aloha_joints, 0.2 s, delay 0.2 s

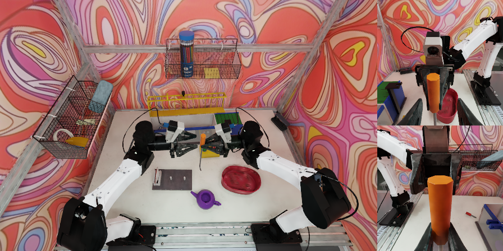R joints 26 87 51 38 -69 2, 269 2 304, -8 100 1, 100 8 0, 18. L joints -21 73 51 23 67 0, 257 42 343, 5 -100 0, -100 -5 1, 45. Camera -118 65 891, 64 -1 -77, -1 -100 0
[-0.371, 1.266, 0.882, 0.394, 1.161, -0.008, 0.50, 0.455, 1.518, 0.899, 0.669, -1.204, 0.043, 0.20]

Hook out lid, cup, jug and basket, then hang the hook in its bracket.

[-0.508, 1.339, 0.936, 0.428, 0.965, -0.008, 0.42, 0.455, 1.518, 0.899, 0.669, -1.205, 0.043, 0.00]
